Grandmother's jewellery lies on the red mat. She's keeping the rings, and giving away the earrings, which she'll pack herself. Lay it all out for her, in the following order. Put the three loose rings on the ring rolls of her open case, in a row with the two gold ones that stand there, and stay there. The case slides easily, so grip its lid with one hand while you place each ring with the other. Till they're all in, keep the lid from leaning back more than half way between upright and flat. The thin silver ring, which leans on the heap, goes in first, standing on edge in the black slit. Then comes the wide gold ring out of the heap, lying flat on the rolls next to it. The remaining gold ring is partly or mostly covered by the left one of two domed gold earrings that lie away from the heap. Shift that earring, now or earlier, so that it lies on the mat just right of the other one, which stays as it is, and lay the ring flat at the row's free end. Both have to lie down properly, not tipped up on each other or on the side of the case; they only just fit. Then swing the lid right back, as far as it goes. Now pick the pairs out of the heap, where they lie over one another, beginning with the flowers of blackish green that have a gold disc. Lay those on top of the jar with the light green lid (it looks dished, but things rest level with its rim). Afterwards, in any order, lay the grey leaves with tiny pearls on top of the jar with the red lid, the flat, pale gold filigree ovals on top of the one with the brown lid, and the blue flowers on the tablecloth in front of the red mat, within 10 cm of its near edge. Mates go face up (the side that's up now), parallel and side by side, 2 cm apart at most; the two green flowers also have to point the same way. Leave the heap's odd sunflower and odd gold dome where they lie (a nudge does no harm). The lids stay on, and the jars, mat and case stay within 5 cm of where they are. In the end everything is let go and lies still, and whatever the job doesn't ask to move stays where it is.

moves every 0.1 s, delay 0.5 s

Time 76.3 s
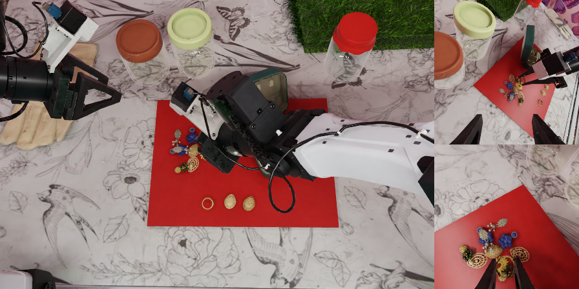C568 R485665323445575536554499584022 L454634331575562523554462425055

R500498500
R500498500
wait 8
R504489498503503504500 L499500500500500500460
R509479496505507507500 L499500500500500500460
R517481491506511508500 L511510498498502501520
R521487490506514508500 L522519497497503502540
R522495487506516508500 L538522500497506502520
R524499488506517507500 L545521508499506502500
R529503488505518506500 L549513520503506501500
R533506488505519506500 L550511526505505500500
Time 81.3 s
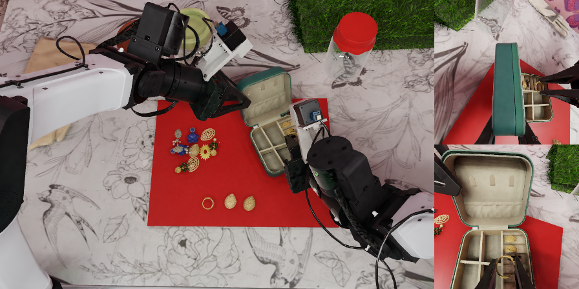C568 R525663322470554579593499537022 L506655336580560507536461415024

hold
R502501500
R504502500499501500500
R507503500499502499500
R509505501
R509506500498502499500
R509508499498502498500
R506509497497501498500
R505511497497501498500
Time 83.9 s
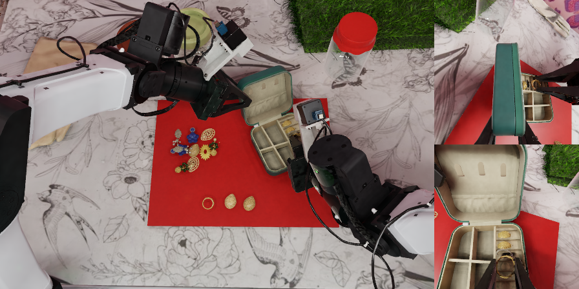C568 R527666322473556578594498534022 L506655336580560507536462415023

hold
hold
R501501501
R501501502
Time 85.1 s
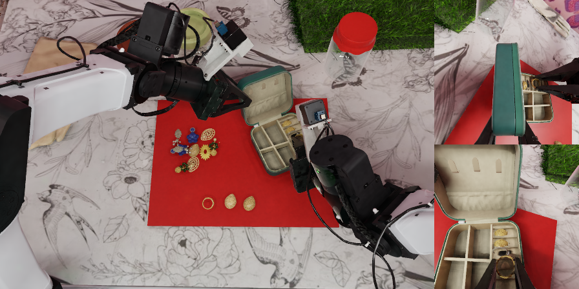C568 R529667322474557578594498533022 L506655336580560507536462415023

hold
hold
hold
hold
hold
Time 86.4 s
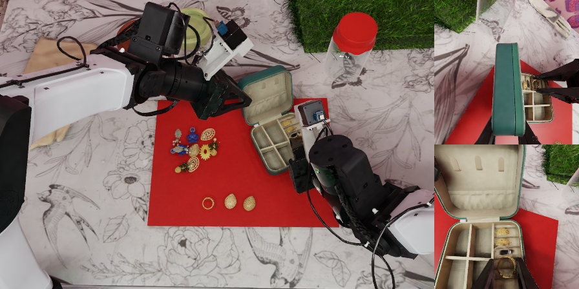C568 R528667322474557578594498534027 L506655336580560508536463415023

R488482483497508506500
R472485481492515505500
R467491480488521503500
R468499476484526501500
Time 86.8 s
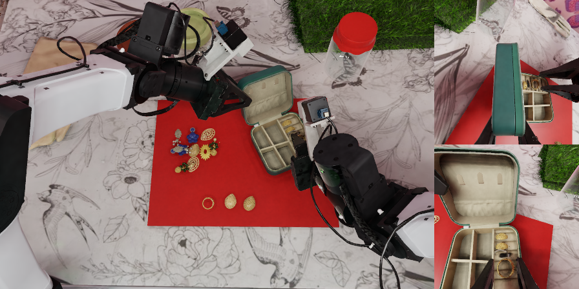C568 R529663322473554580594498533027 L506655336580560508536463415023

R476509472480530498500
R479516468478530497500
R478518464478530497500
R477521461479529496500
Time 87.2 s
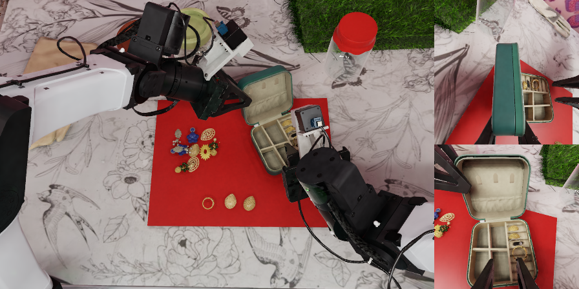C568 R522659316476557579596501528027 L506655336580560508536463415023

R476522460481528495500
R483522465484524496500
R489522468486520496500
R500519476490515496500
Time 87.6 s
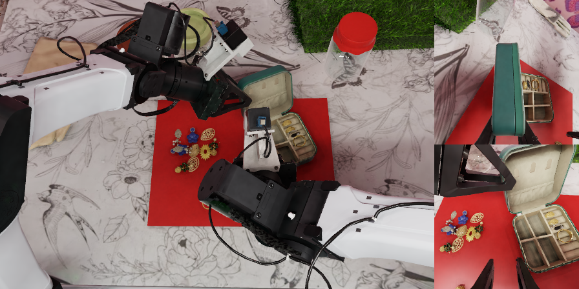C568 R502659308492572569600507504027 L506655336580560508536463415023

R503516482493511496500
R504509490497507498500
R501503496500505501500
R501501498500503501500
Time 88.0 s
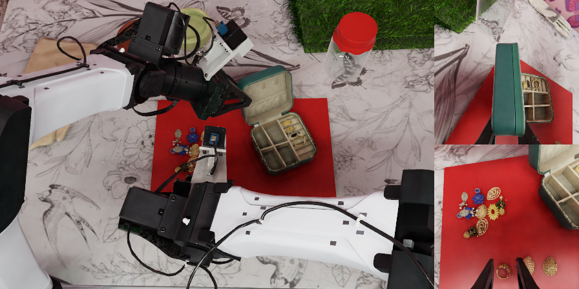C568 R489664300506581558598505482027 L506655336580560508536463415023

R501500498
R501500498
R501500498
R501500498
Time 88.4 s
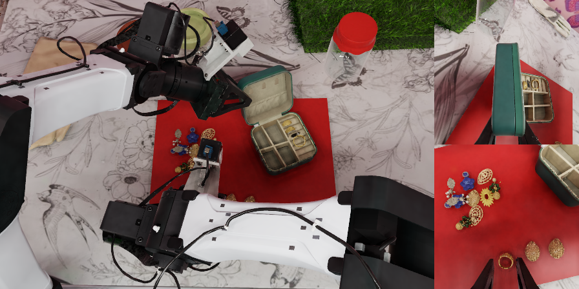C568 R488668297512583555597503474027 L506655336580560508536463415023

R501500498
R501500498
R501500498
hold
hold
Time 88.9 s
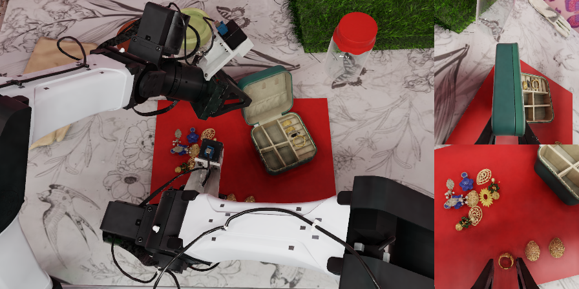C568 R488668297512583555596503474027 L506655336580560508536463415023

hold
hold
hold
hold
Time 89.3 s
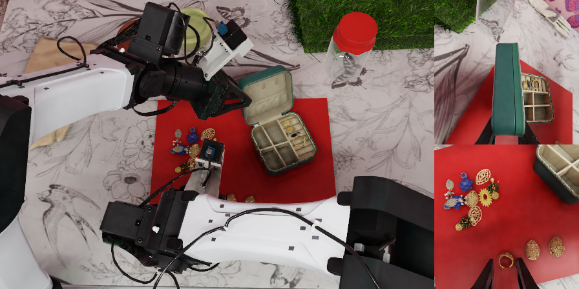C568 R488668297512583555596504473027 L506655336580560508536463415023

R499506500500500499500
R498510500499500498500
R499511500
R500510499499500498500
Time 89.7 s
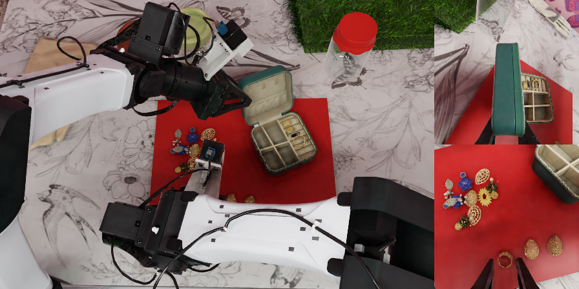C568 R489668296513583555596503473027 L506655336580560508536463415023

R500508499499500498500
R499509499
R499508500
R500508499499500498500
R499508500
R499506500
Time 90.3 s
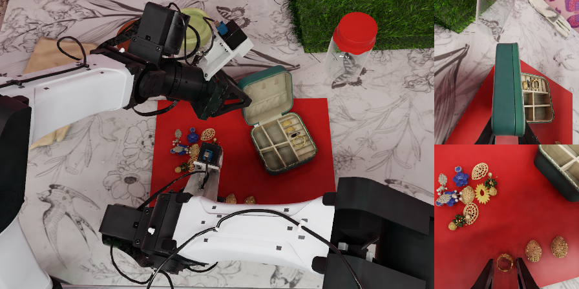C568 R488671296515583554596501473027 L506655336580560508536463415023

R500504499
hold
hold
hold
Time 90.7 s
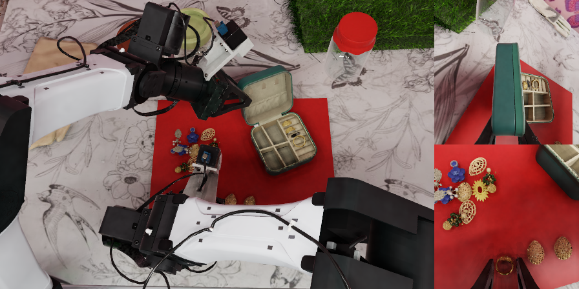C568 R488673296516583554596499473027 L506655336580560508536463415023

R500501500500500500495
R500501500500500500495
R500501500500500500495
R500501500500500500495
R500501500500500500495
R500501500500500500495
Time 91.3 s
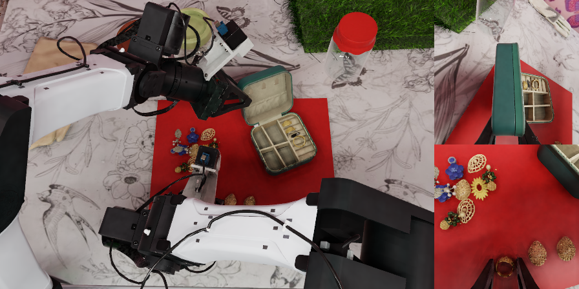C568 R488674296517583554596498473026 L506655336580560508536463415023

R500501500500500500495
R500501500500500500495
R497486500501500504508
R495472501502500508500
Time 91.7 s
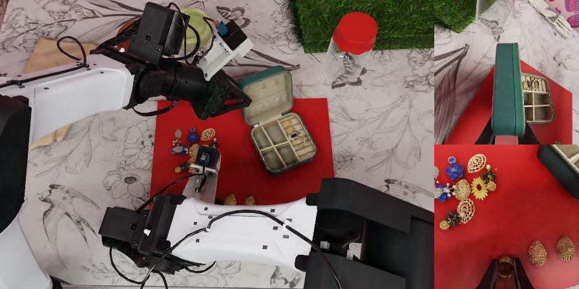C568 R488674296517583554596498473020 L506655336580560508536463415023

R500469500502500508500
R506466499502500508500
R508467498501500507500
R507472499501500506500
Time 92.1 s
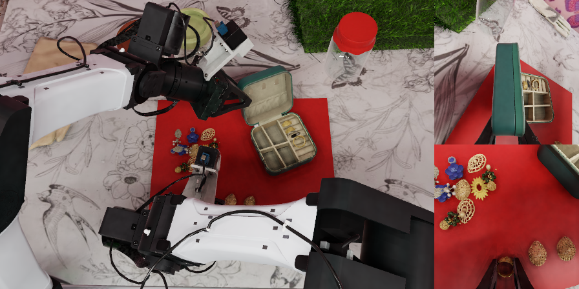C568 R488674296517583554596498473020 L506655336580560508536463415023

R499475500501500507500
R495477501501500507500
R496484501501500505500
R497489501501500503500
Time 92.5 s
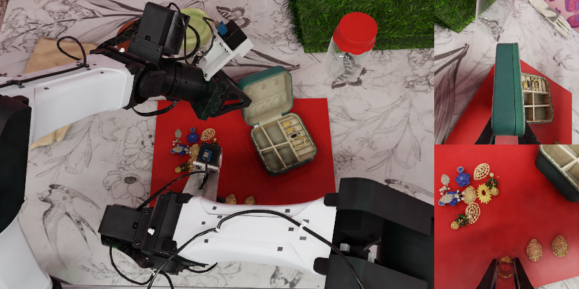C568 R488669296513583555596502473020 L506655336580560508536462415023

R498492501
R498494501500500502500
R499497501500500501500
R500500500
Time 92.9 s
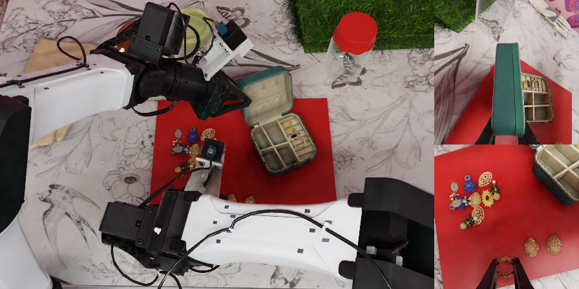C568 R488665296511583555596506473020 L506655336580560507536462415023

hold
hold
hold
hold
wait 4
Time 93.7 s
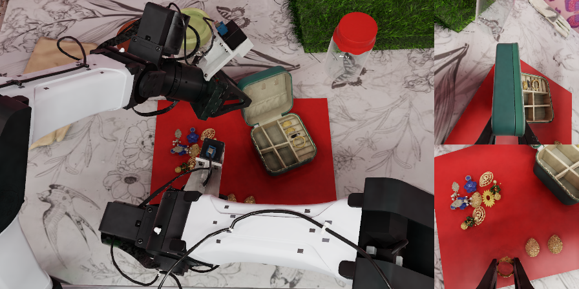C568 R488665296510583555596506473020 L506655336580560507536462415023

hold
hold
hold
R500498500
R504489502499495502500
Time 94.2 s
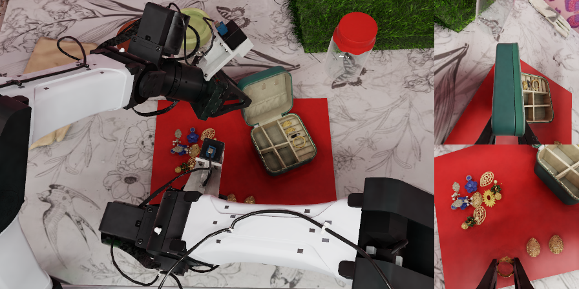C568 R488665296510583555596507473020 L506655336580560507536462415023

R507481504499491505500
R515478509500484504500
R516477515502480505500
R518482519504476503500
R518487519504474501500
R520493517504473499500
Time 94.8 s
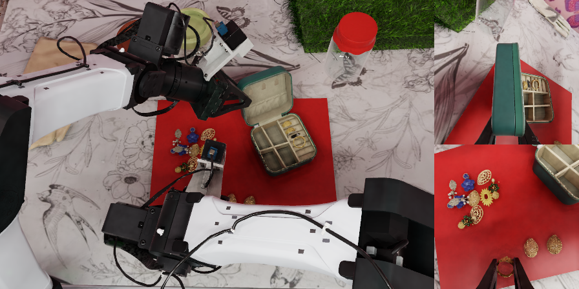C568 R490666296510583555597505475020 L506655336580560507536462415023

R522496516503472499500
R521495517503471500500
R517492519504471501500
R512487521505471503500
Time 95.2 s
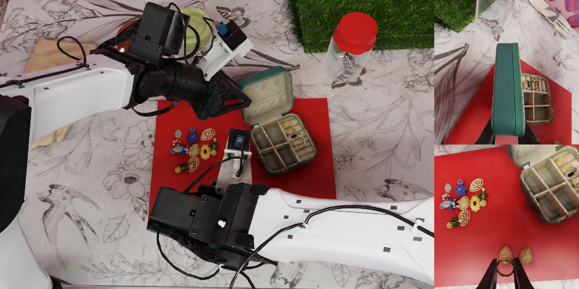C568 R500662298500583555599505491020 L506655336580560507536462415023

R510486522505472504500
R509487522505476504500
R508489522504479504500
R506492520504484504500
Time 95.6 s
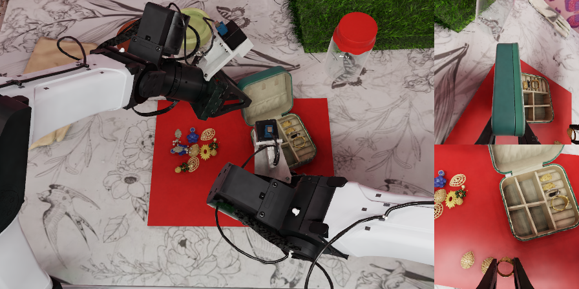C568 R514664302492584553599501514020 L506655336580560507536462415023

R507494519503489503500
R506500515502493502500
R506505512500497501500
R502501515502500501500
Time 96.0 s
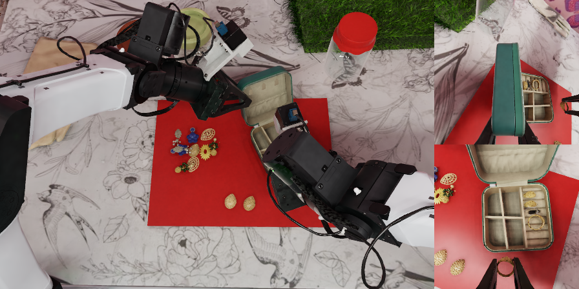C568 R523663308481584551594501533020 L506655336580560507536462415023

R499496519503502501500
R497496518503501501500
R496495518504501501500
R493492516504501502500
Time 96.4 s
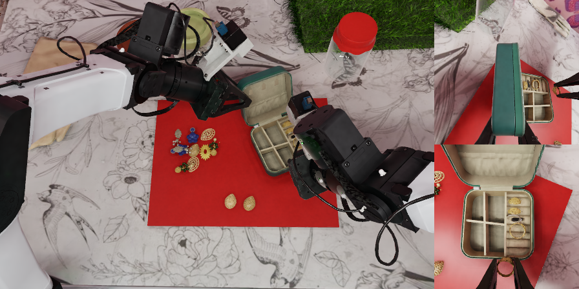C568 R529664312479585549592500540020 L506655336580560507536462415023

R492490515505500503500
R492489515505500503500
R492489514505500503500
R492489514505500503500
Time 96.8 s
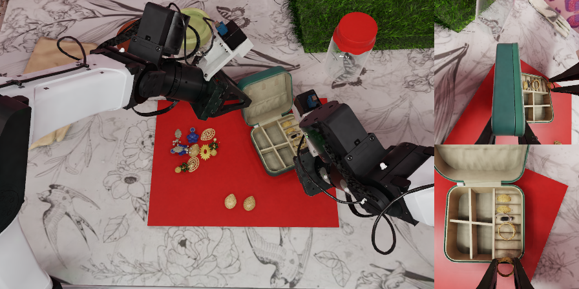C568 R532667313482586547592499538020 L506655336580560507536462415023

R492489514505500503500
R493490513504500503500
R495494509503500502500
R498498504
hold
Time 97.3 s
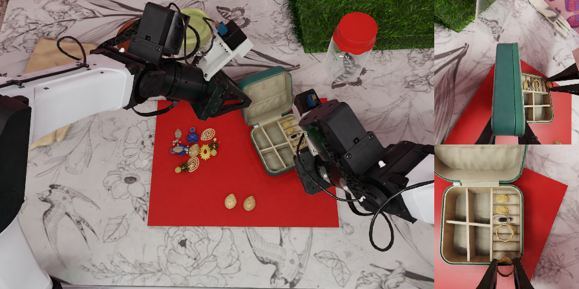C568 R532667314482586547592499538020 L506655336580560507536462415023

hold
hold
hold
R500502497
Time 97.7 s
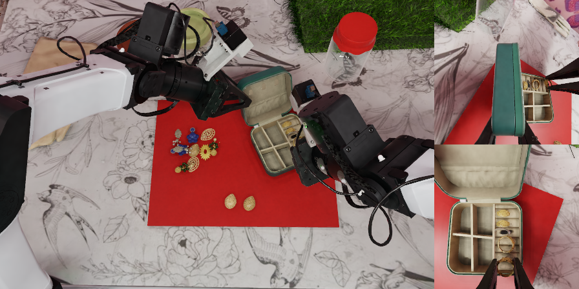C568 R530664317480584551593499538020 L506655336580560507536462415023

R500504496499500499500
R500506496
R501508496498500498500
R501508496497501498500
R501508496497500498500
R501507497
R500505497
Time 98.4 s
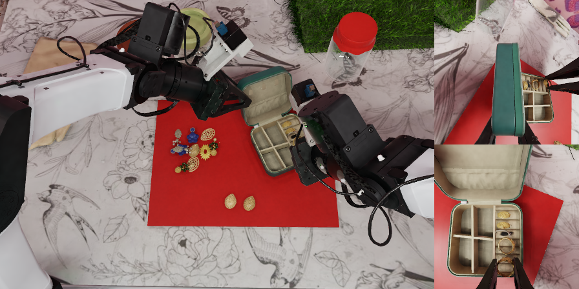C568 R530664318480584551592499538020 L506655336580560507536462415023

R500504498
R500503498
R500502498
R500502498
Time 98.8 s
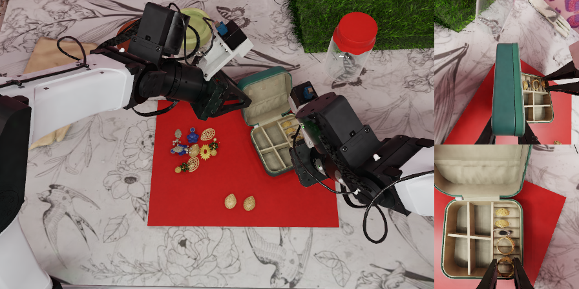C568 R530667317482585549593498538020 L506655336580560507536462415023

R500502498
R500502497
R500501498
R500502498
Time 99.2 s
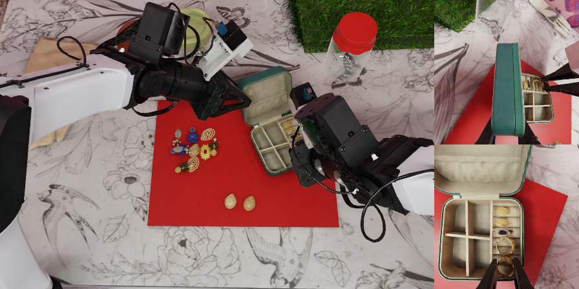C568 R530667317482585549592498538020 L506655336580560507536462415023

R500502498
R500501498
R500501498
R500501498
R500501498
R501501498
R501501498
R501501499
R501501499
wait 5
R501501499
R501501498
R501501498
hold
hold
hold
R500500500500500499514
R500500500500500499506
hold
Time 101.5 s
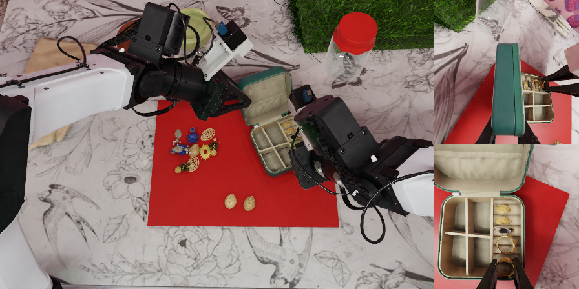C568 R530668317482586548592498538020 L506655336580560507536462415023

R503499502
R503499502
R502499502
R502499502
R501500502
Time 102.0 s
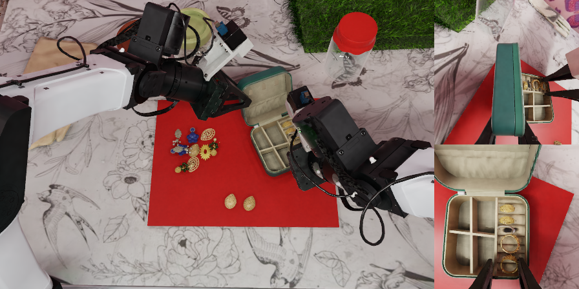C568 R529668316481586548592499539028 L506655336580560507536462415023

hold
R501501501499501499500
R501502502
R500503501
R499503501
R499503501
R499503501
R499503501
R499503501
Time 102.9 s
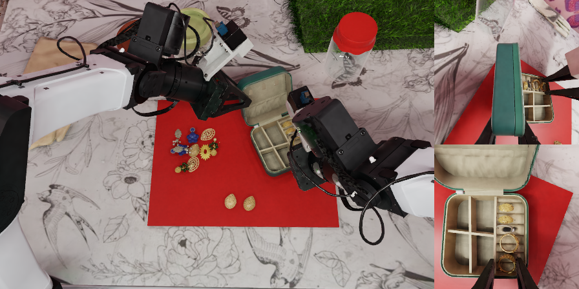C568 R530668316482586548592498539026 L506655336580560507536462415023

R499503501
R499503501
R499503501
R499503501
R499503501 L501500500500500500527
R499503501 L501500500500500500527
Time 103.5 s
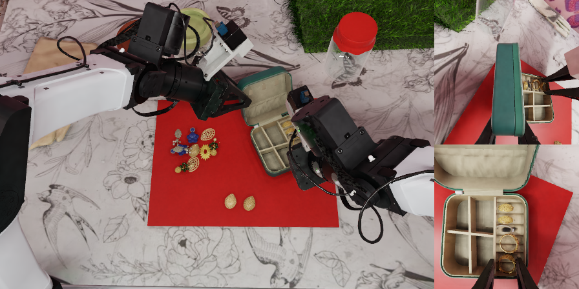C568 R530668316482586547592498538026 L506655336580560507536462415023

R499502501 L500500500500500500518
R499502500
R499502500
R499502500
R499502501 L499501502501499501500
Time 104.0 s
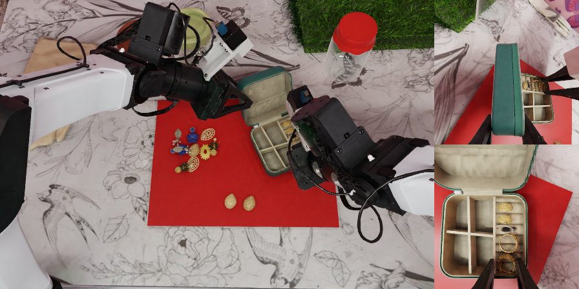C568 R530668316482586547592498538026 L506655336580560508536462415048

R499502500 L498502503501498502500
R499502500 L497491506507498504500
R499502500 L496479508514498505500
R499502501 L496475511520498508500
R499502500 L496473511523498510500
R499502500 L493486509522498514500
R499502500 L488499506520498517500
R499502501 L487500508520497517500
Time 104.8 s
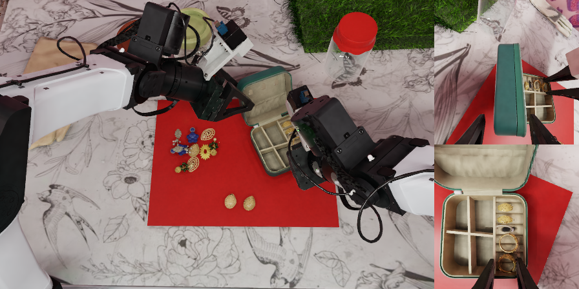C568 R530668316482586547592498538026 L505655337579561511538466414049

R499502500 L488495512521497516500
R499502500 L491486516520497513500
R499502500 L493480519518497511500
R499502501 L494491518514498512500
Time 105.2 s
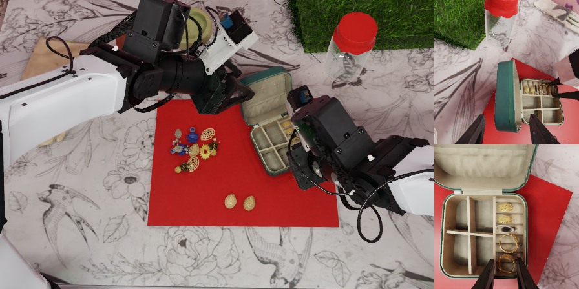C568 R530668316482586547592498538026 L505648339574563522539486409049

R499502501 L494502518510498512500
R499502500 L495502519511497511500
R499502500 L495503520511497510500
R499502500 L495508521510497511500
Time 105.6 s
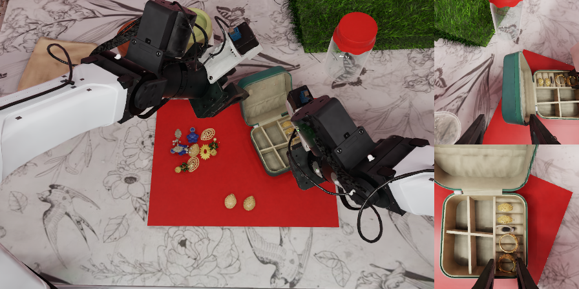C568 R530668316482586547592498538026 L503649340565568533539507408049

R499502500 L494511522510497511500
R499502500 L494513522509496511500
R499502500 L494513521509496511500
R499502500 L495512519507496510500
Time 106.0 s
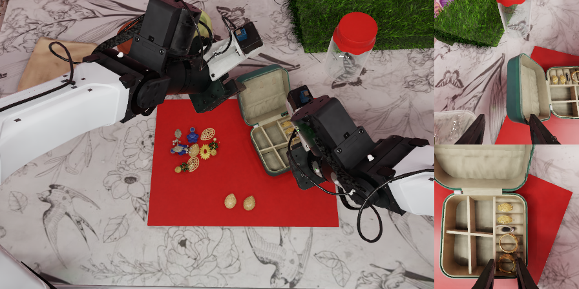C568 R530668316482586547592498538026 L502648343559569541538521410049

R499502500 L496511517506496509500
R499502500 L496512513504496509500
R499502500 L496514510502496510500
R499502500 L497513509502495509500
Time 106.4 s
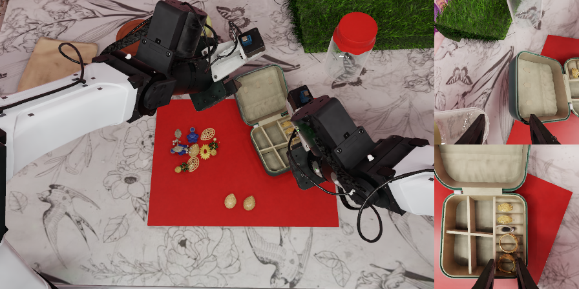C568 R530668316482586547592498538026 L500652347552571547536532412049

R499502500 L497513508501495509500
R499502500 L497513505499495508500
R499502500 L497513503498495508500
R499502500 L497515500497495509500
